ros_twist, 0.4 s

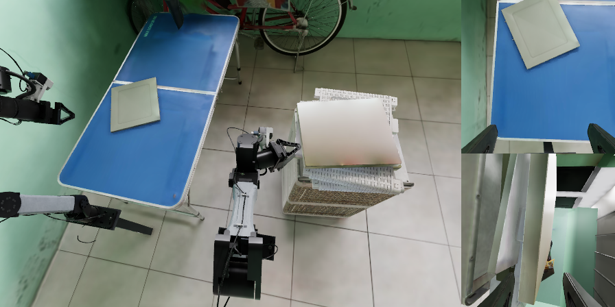R 292 -435 200, 49 -85 -18, 10 -15 98, 53. L 274 348 306, 48 -2 -88, 0 -100 2, 92. Camera -53 -341 864, 42 15 -90, 17 -98 -9

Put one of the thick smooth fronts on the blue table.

right_twist: {linear: {x: 0.025, y: -0.050, z: -0.029}, angular: {x: -0.01, y: 0.05, z: 0.00}}
right_gripper: {position: 0.053}
left_twist: {linear: {x: 0.000, y: 0.000, z: 0.000}, angular: {x: 0.00, y: 0.00, z: 0.00}}
left_gripper: {position: 0.092}
